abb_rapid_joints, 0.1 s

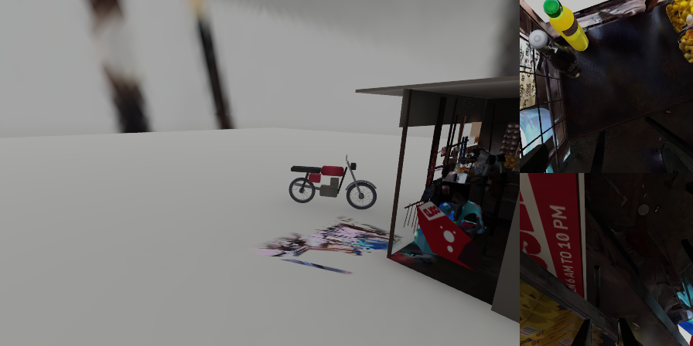R joints -35 122 99 -63 -18 73, 382 -428 65, 24 22 -95, -94 31 -16, 23. L joints -17 78 99 -85 -8 -13, 274 171 300, 46 1 -89, -3 -100 -2, 92. Camera -2435 4673 1053, 92 -32 -22, -33 -95 0
T_ROB_R: MoveAbsJ [-34.6,122.5,99.3,-62.7,-18.4,73.2], vmax, fine, tool0;
T_ROB_R: g_MoveTo 23.1;
T_ROB_L: MoveAbsJ [-16.9,78.3,98.7,-84.6,-8.1,-13.2], vmax, fine, tool0;
T_ROB_L: g_MoveTo 92.2;

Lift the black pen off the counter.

T_ROB_R: MoveAbsJ [-33.7,125.0,101.4,-63.1,-18.2,73.6], vmax, fine, tool0;
T_ROB_R: g_MoveTo 22.8;
